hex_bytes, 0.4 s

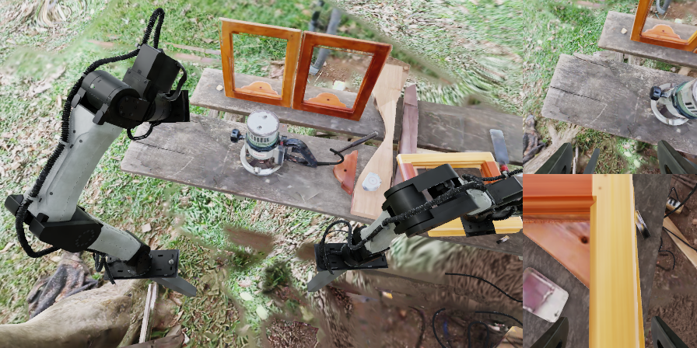R 636 832 287, 56 83 2, 1 2 -100, 69. L -212 547 469, -2 76 65, 100 0 2, 69. Camera 898, 1 88 47, 100 -1 0

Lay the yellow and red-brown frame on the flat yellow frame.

7F37FB8017FB7F57F340B80080080080080080042A
